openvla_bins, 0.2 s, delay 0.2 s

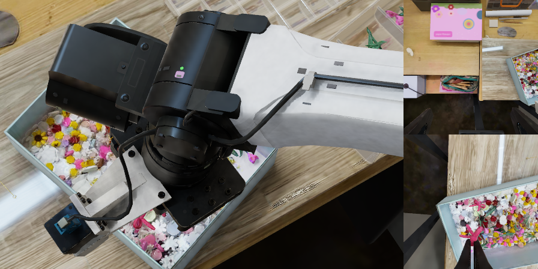R -33 51 760, -15 39 91, -59 -78 23, 6. L -282 86 532, -24 -9 97, 86 -49 16, 95. Camera 844, 0 -31 -95

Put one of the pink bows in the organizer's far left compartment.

142 118 131 127 143 152 6 128 128 128 128 128 128 255
